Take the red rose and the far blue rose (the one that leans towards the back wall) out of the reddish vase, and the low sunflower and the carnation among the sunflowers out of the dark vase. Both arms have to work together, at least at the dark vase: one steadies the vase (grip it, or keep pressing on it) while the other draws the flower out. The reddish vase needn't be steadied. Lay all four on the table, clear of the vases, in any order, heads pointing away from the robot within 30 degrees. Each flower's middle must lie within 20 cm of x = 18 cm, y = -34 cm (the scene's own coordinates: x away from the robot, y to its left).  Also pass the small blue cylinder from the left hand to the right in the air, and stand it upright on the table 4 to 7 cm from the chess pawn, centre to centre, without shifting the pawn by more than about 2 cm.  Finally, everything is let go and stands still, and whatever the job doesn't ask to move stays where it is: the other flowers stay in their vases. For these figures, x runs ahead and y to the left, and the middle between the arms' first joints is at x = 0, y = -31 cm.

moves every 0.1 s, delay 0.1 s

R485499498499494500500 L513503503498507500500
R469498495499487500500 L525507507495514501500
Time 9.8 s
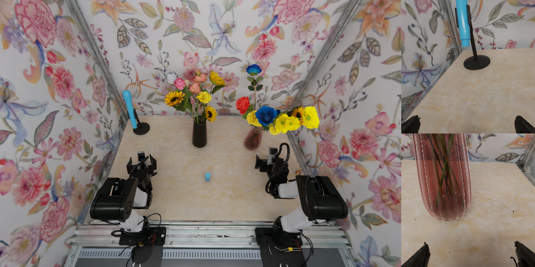C551 R590698376506533594600494496094 L418687367465510593592519533094

R470498495499488500500 L525507507495514501500
R464498490499484500500 L531507506495518501500
R462500486498483500500 L536505505495521501500
R468501487498485500500 L532502504497518501500
R465499484498483500493 L535503502496520501500
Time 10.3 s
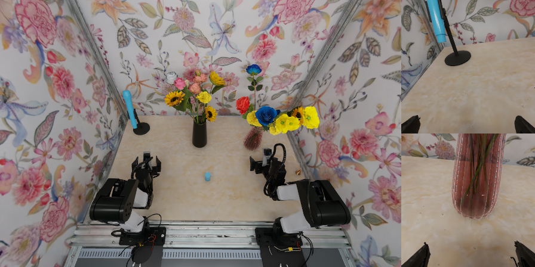C551 R578697374490533594599495512094 L427691368481516597597521516094

R464500481497482499493 L538506499495521501500
R468501483497485499500 L532504499496518500500
R466502481497483499495 L535504496496520500492
R465505478497482500495 L537506494496522500491
R471505480497485500500 L533505494497519500495
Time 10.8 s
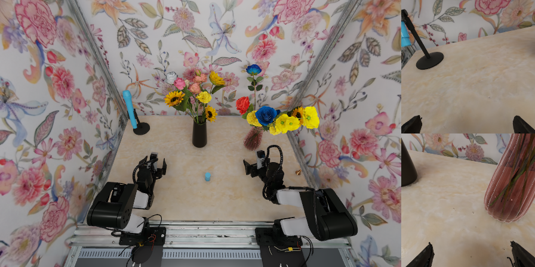C551 R566695369473533590595495531084 L438693368502521598598520494088

R468502478498483500494 L535506492496521500495
R465500476498482500494 L538506490495522499500
R471501479498484500500 L532504491496519500500
R469501477497483500494 L534504490496521500495
R467502475497482499494 L536505489496522500495
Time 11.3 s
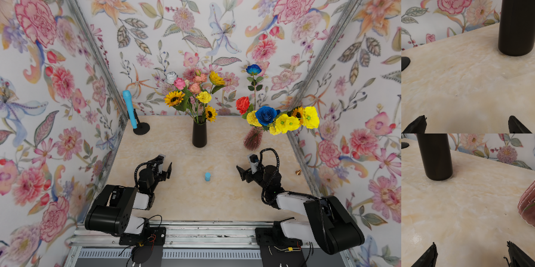C551 R554694361455533583587496549077 L449695365524526593594518471080

R472503478497484499500 L531503492497519500500
R470501477497483499495 L534501491497521499495
R468501475497482499495 L536500491497522499495
R473500479498485500500 L531499492498519499500
R470496478498483500494 L533500490497521500500
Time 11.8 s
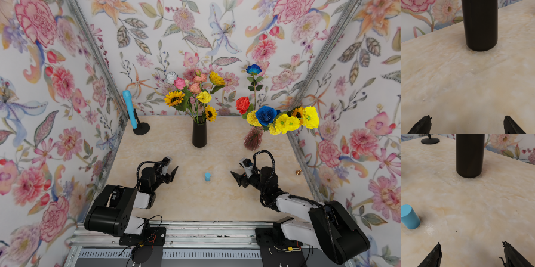C551 R542694353439536571575497566068 L460698362545531584585514449072

R468495478498482500494 L535502488496523500500
R472494482499485500500 L530502490497519500500
R470490480500483501495 L531503487496520500493
R469489478500482501495 L533506484495522500493
R473488481500484501500 L528504487496519500500
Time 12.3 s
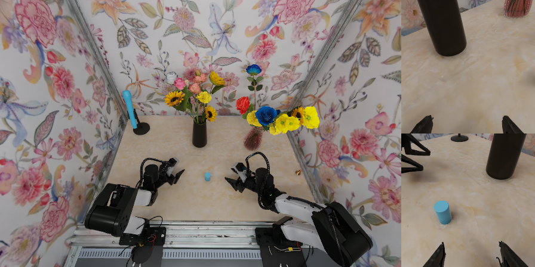C551 R532694345427538557561498579059 L470698359562534571572512432068

R471487479500483501500 L530504484495521499500
R470487475500482501500 L532504481494523499500
R474489478500485501500 L527503483495519499500
R476489477500484501500 L526502481496519499500
R479490478500485500500 L524503480495519499500
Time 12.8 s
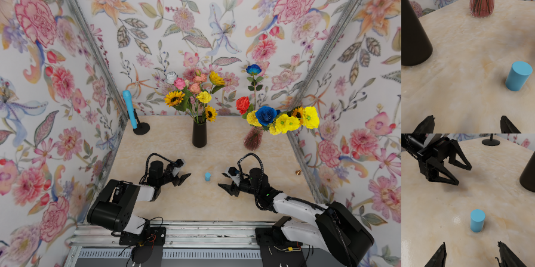C551 R522691337417537541544499590058 L480699354576537553555507417066

R478488476500485501500 L525502480495519498500
R484490482500488501500 L519501486497515498500
R488491485500490501500 L517501486497513498500
R490491486500491501500 L516501487497512499500
R489490485500491501500 L517499488498512498500
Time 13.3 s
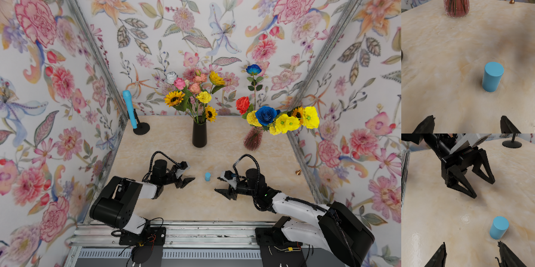C551 R516690330412538529532500595058 L486700350584538539541502409066

R489490486501491501500 L515499489498510498500
R490491488501492501500 L513500490498509499500
R491491489501493501500 L512499491498509499500
R492491490500493501500 L511498492498508498500
R492490490501493502500 L511499491498508498500
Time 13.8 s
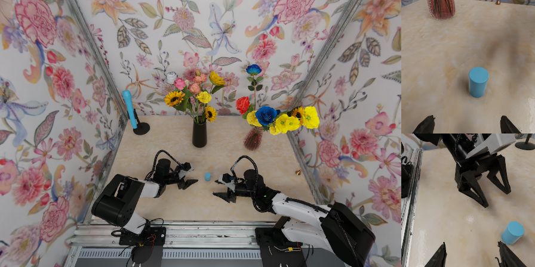C551 R514689326410538522524501597058 L491700347587538531533501406066

R493490492501494502500 L509500491498507499500
R494491493501495502500 L507499494499506499500
R495492496501497501500 L505498496499505499500
R496492497501497501500 L504499496499504499500
R496492498 L504499496499504499500
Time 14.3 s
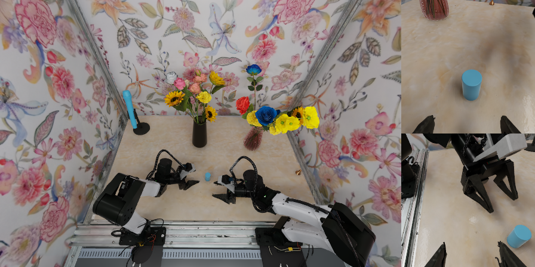C551 R513689324409538519521501598058 L493700346589538527530499405066

R496492499 L504499496499504499500
R497493499 L503499497500503499500
R498496498 L502499498
R499499498
hold
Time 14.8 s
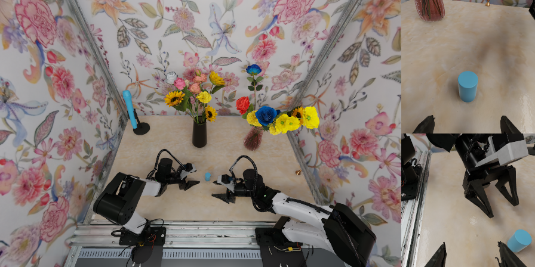C551 R512687323409537518519500598058 L493700345590537524527498404066

hold
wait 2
L510503503
L520506506
L527508510
L527507516502496500500
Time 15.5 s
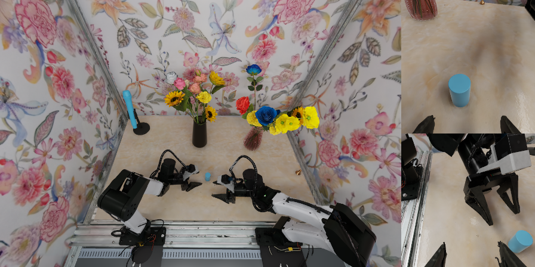C551 R512686323409537517519500598058 L498702343590538520522497403066

L523504519503495499500
L521502519503494499500
L516501518503494499500
L514500515503494499500
L507498513502494499500
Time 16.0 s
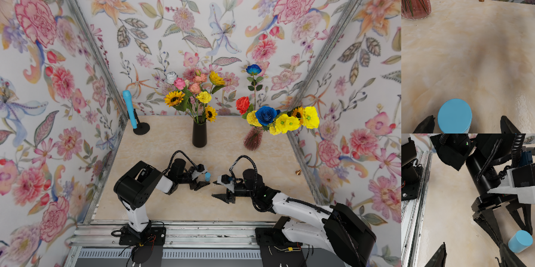C551 R512686323409537517519500598058 L508706346590538519522497402066

L502497511502495499500
L499496510502495499494
L499497509502495499494
L499497508502496499488
L499498508501496500488
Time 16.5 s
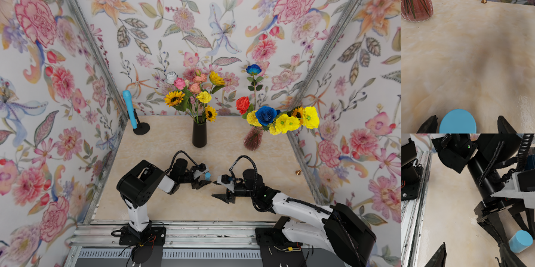C551 R512686323409537517519500598058 L509706347590538521523498403058

L499499506501497500488
L499499504501498500488
L499499503501498500488
L499500501500499500488
L500500500500500500488
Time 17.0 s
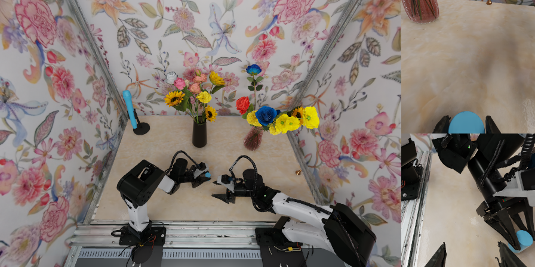C551 R512686323409537517519500598058 L509706349590537524526499404035

L500501499500500500489
L500501499500500500493
L500501499500500500494
L499501499499500500494
L499488497500502500504
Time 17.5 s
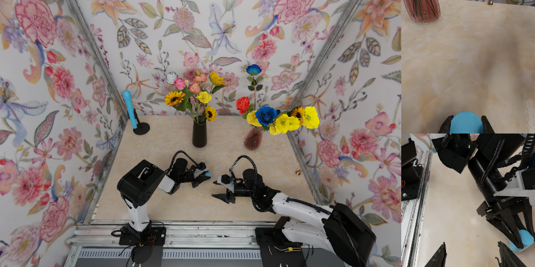C551 R512687323409537517519500598058 L509706349590537524527499404029

L499476496
L493467482500511501500
L489460470500519501500
L484466460499524502500
L482477455497525503500
L483487453495524503500
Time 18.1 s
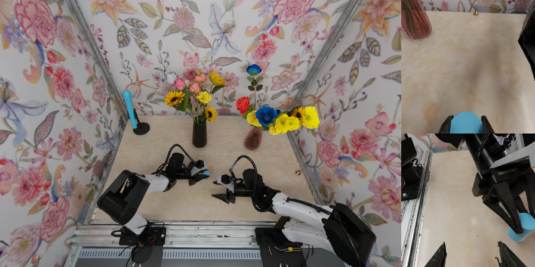C551 R512687323409537517519500598058 L506692344592537514514503401029

L485491456494521502500
L488490461495517500500
L490488467496514499500
L492486473498512498500
L493485478498510497500
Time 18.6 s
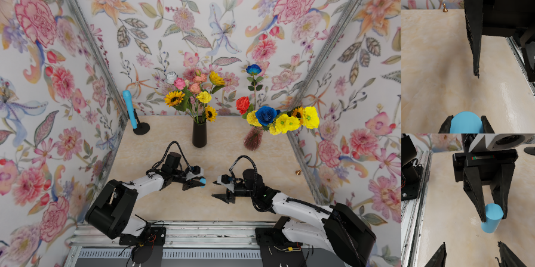C551 R512687323409537517519500598058 L502690332591540495495499400028

L494486481498509497500
L495486482498508497500
L495486484499507497500
L495485484499507496500
L495485486499506496500
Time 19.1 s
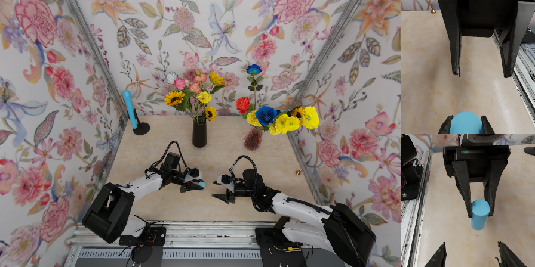C551 R512687323409537517519500598058 L500689328591540488488498401028

L496486488499505496500
L497487491499504497500
L498488492499504497500
L499488494499503497500
L499488494499503496500
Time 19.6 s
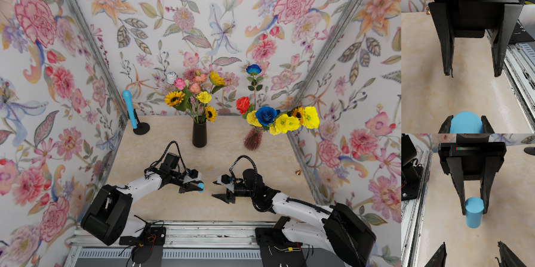C551 R512687323409537517519500598058 L499688326591540486485499401028

L499489494499503496500
L499490495499502497500
L499493496
L500496498
hold
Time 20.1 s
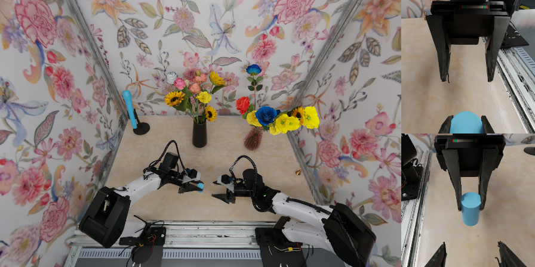C551 R512687323409537517519500598058 L499685325591537483483498402028

hold
hold
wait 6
R490503501
R480506502
R473508503
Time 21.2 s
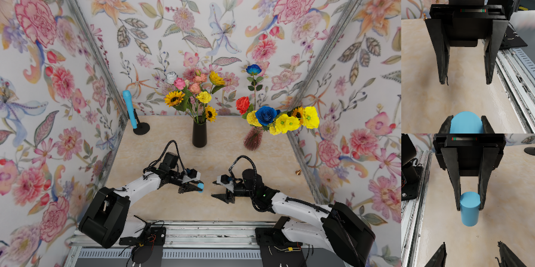C551 R509688323409538516517500599058 L499684325591537483482498402029

R474505505
R479500507501503503500
R483498507501503503500
R486498507501503503500
R487499506500502502500
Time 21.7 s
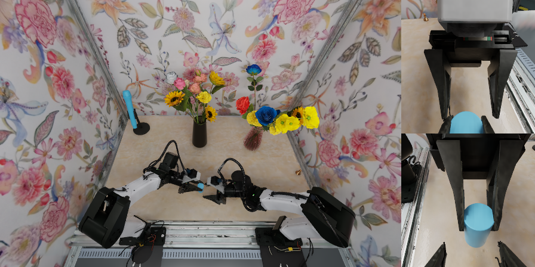C551 R501691324409539516517500599058 L499684325591537483482498402029

R489499504
R493499503
R494500502
R493502502
R491503502
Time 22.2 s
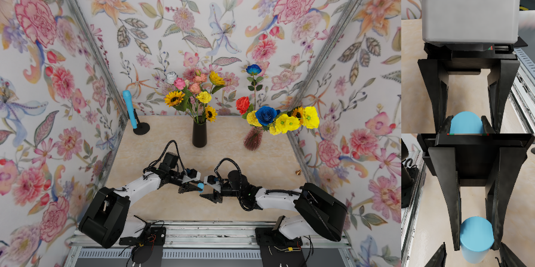C551 R498692325409537517518499598058 L499684325592537483482498402029

R493502502
R496500502500501501494
R498499501500501501494
R499499500499501501488
R500500499499501501488
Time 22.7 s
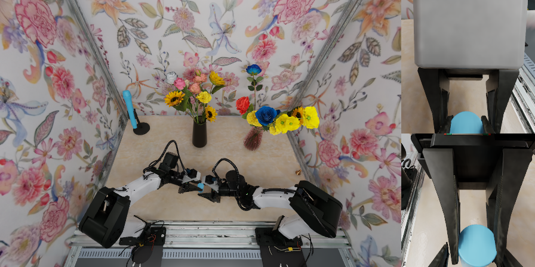C551 R496692326409537517518499598050 L499685325591537483483498402029

R500501500499501500488
R500502499499501500488
R500502498499500500488
R500502497498499500488
R500502497499499500494
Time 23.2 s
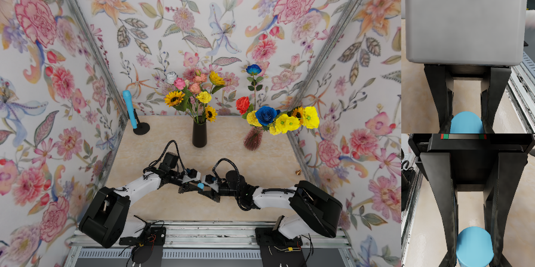C551 R496692326409536518519499598037 L499685325591537483483498402028

R500502498499499500494
R500502498499500500494
R501502498499500500504
R501501498
R501502498
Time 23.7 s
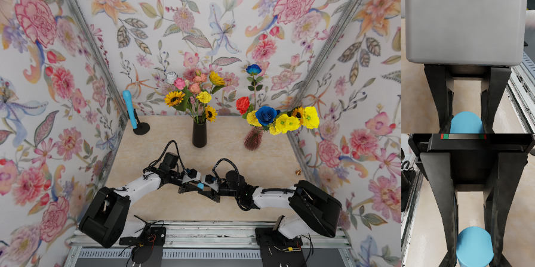C551 R495692326409536518519499598037 L499685325591537483483498402028

R501501498
R501501498
hold
hold
hold
R501501499500499499514
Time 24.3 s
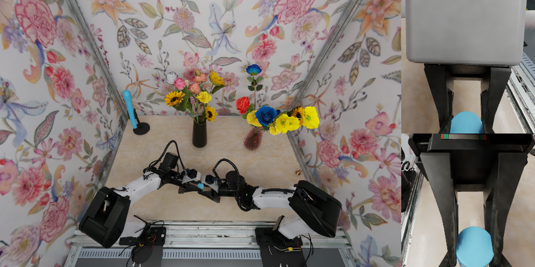C551 R495692326409536518519500598037 L499685324591537483483497402028

R501501499500499499506
hold
R501501501 L499501498
L499501499
L499501499
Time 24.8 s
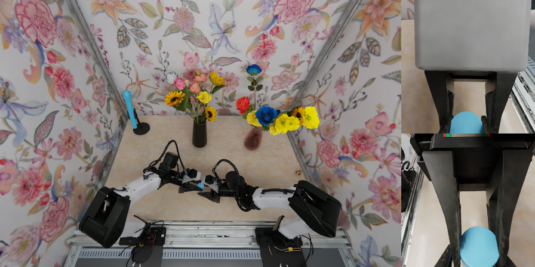C551 R495692326409536518519500598043 L499684325592537483483499402028

hold
R501503500
R500505500
R500503502501501500494
R500503502501501500494
R500503503501501500488
